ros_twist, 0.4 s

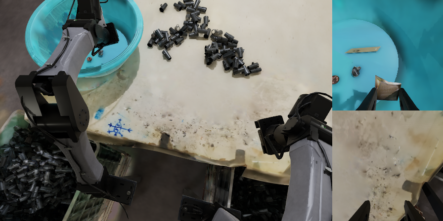R 293 -286 128, 23 -8 -97, -88 -45 -17, 50. L 540 340 129, 60 16 -79, 44 -89 15, 33. Camera 103 -8 700, 32 8 -94, 25 -97 0

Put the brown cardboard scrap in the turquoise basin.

right_twist: {linear: {x: 0.000, y: 0.000, z: 0.000}, angular: {x: 0.00, y: 0.00, z: 0.00}}
right_gripper: {position: 0.051}
left_twist: {linear: {x: 0.050, y: 0.051, z: -0.118}, angular: {x: -0.07, y: 0.23, z: 0.06}}
left_gripper: {position: 0.028}
